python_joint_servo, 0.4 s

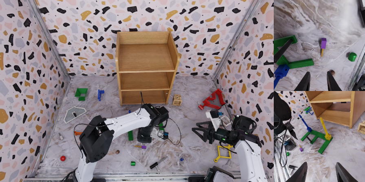R joints -24 53 37 -48 -66 -41, 220 -244 188, 55 73 -40, 65 -68 -34, 50. L joints -57 113 92 -73 -2 40, 205 20 94, 1 12 -99, -99 11 1, 28. Camera -127 69 883, 64 -3 -77, -2 -100 2
right.servo_j([-0.425, 0.921, 0.649, -0.832, -1.146, -0.713])
right.gripper.move(0.050)
left.servo_j([-0.986, 1.970, 1.610, -1.273, -0.039, 0.698])
left.gripper.move(0.028)

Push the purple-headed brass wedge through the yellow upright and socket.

left.servo_j([-1.051, 2.011, 1.509, -1.192, -0.109, 0.705])
left.gripper.move(0.026)
